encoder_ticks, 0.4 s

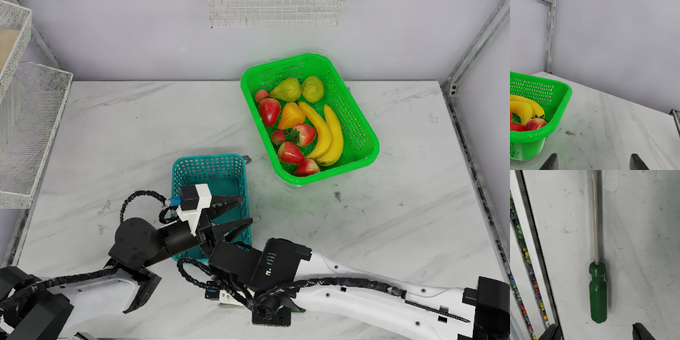R joints 67 100 75 -66 0 -19, 117 -16 97, -1 -1 -100, 100 -6 -1, 50. L joints -29 88 18 76 39 -15, 258 39 205, 37 -92 7, -91 -36 19, 45. Camera 23 18 799, 48 0 -88, 0 -100 1
2816,3181,2904,1296,2047,1832,50,1722,3051,2254,2909,2488,1879,45

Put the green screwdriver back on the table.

done
